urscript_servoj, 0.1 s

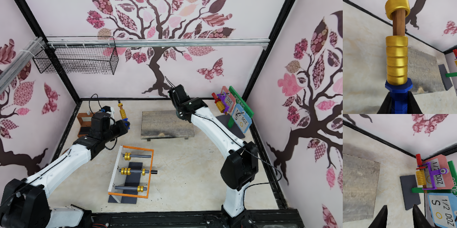R joints 31 106 104 -54 41 -1, 445 -174 259, 70 -35 -63, 8 -83 55, 36. L joints -19 79 53 -7 6 -38, 390 156 198, 77 -36 -53, 0 -83 56, 20. Camera -124 -51 889, 64 -2 -77, -2 -100 0
servoj([0.5392, 1.8435, 1.8102, -0.9377, 0.7116, -0.0259]) # right
rq_move(157) # right
servoj([-0.3399, 1.3703, 0.9334, -0.1253, 0.0978, -0.6648]) # left
rq_move(201) # left

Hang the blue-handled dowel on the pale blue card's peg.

servoj([0.5753, 1.8050, 1.9075, -1.0554, 0.5338, 0.1573]) # right
servoj([-0.3370, 1.3406, 0.8807, 0.0951, 0.3159, -0.5249]) # left
rq_move(255) # left
